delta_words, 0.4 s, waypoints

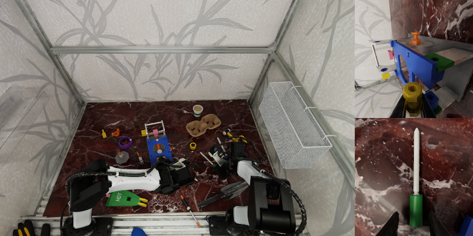R 204 870 375, -29 89 34, 78 1 63, 42. L -76 785 378, -21 51 83, 11 86 -50, 19. Camera 892, 0 78 63, 100 0 0

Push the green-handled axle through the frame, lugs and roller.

R left 2 down 6 away 7 tipaway 1 close 1 L right 0 tipaway 0 close 19
